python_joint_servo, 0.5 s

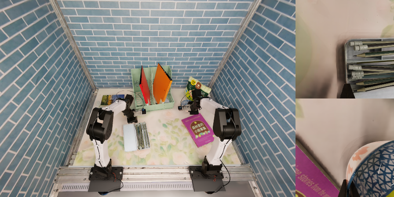R joints 2 110 77 -37 1 -89, 430 -298 57, 32 -2 -95, 95 0 32, 5. L joints -16 113 78 -51 23 62, 338 137 49, -5 -39 -92, -98 -16 13, 0. Camera -123 64 885, 64 -2 -77, -1 -100 1
right.servo_j([0.026, 1.928, 1.341, -0.643, 0.025, -1.552])
right.gripper.move(0.005)
left.servo_j([-0.280, 1.967, 1.357, -0.893, 0.400, 1.082])
left.gripper.move(0.000)

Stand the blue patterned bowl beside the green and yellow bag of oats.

right.servo_j([0.018, 1.931, 1.325, -0.623, 0.010, -1.556])
right.gripper.move(0.000)
